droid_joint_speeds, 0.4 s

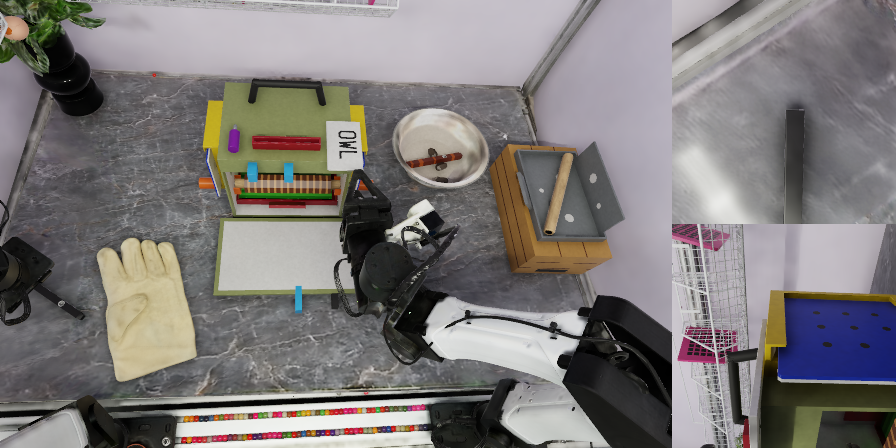R joints 51 89 32 55 46 90, 339 -76 201, 100 8 -3, -3 -4 -100, 54. L joints 25 75 45 -40 -13 -30, 233 452 77, 20 34 -92, 84 -54 -2, 33. Camera 12 22 734, 44 -10 -89, -5 -99 9

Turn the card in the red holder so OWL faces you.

[-0.07, 0.07, 0.08, 0.01, -0.05, -0.02, 0.40, 0.00, 0.00, 0.01, 0.00, 0.00, -0.01, 0.65]
